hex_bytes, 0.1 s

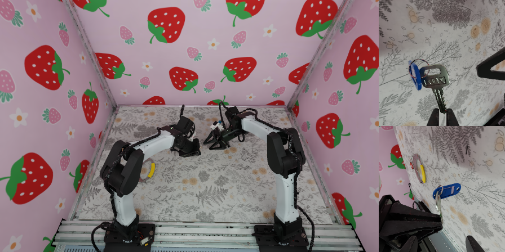R 82 765 508, -81 56 -18, 58 81 -6, 48. L 33 784 474, 56 82 10, 83 -55 -7, 7. Camera 880, -1 77 64, 100 1 0

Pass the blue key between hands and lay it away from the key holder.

8167F784C800800800767800800800800800800FFF
